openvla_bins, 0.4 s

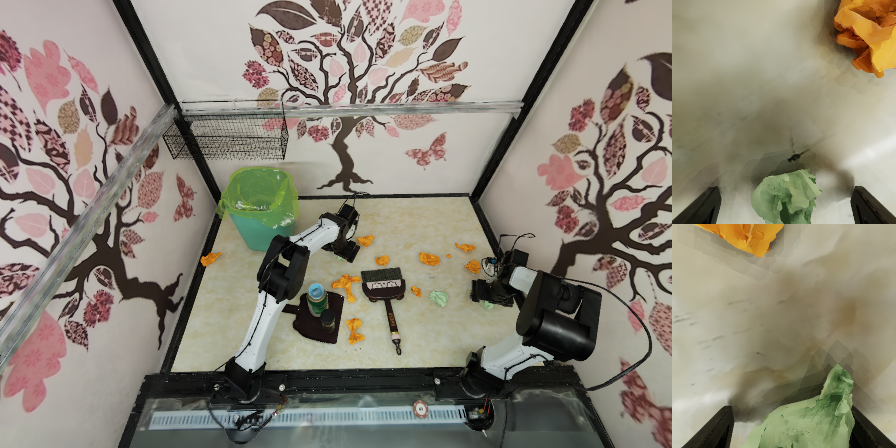R 500 248 915, 8 45 89, 98 13 -15, 70. L 23 112 1031, 12 45 88, 86 40 -32, 82. Camera 888, -1 -63 -77

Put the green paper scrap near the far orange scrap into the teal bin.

128 128 128 127 128 129 195 128 128 128 128 128 128 230
